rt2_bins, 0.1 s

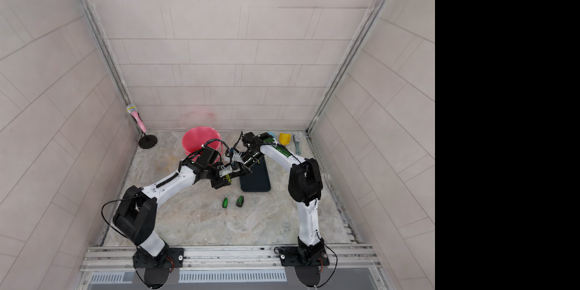R 311 -9 149, -37 72 -59, -91 -16 38, 10. L 299 13 147, 22 -64 -74, 97 18 13, 60. Camera -127 66 892, 65 -1 -76, -1 -100 0

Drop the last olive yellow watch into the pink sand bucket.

0 128 127 128 128 128 129 202 128 128 128 128 128 128 119
